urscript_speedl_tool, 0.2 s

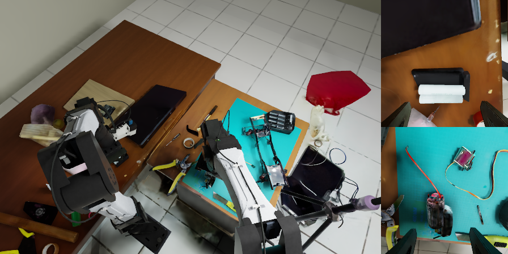R 83 720 225, 5 99 10, 91 0 -41, 68. L -282 740 306, 4 100 2, 64 -1 -77, 88. Camera 784, 0 88 48, 100 0 0

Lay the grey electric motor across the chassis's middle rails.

speedl(in_tool([0.002, 0.000, -0.004, 0.00, 0.00, 0.00]), a=5) # right
rq_move(68) # right
speedl(in_tool([0.002, -0.002, -0.001, 0.00, 0.00, 0.00]), a=5) # left
rq_move(13) # left
